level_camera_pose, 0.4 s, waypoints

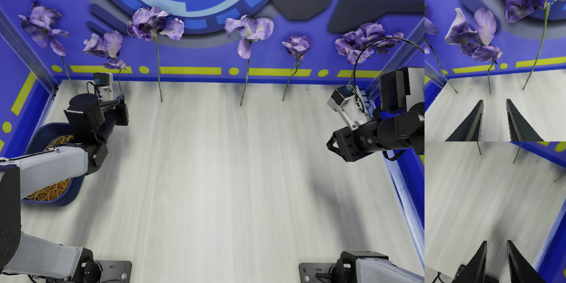R 291 505 283, -17 91 38, 91 0 41, 33. L -281 557 465, -2 31 95, 99 11 -1, 38. Camera 702, 0 87 50, 100 0 0
R573626321483591538591500541033 L430639366498531595599511499038

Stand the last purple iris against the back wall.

R573626321483591538591500541034 L430638364495531595599511501038
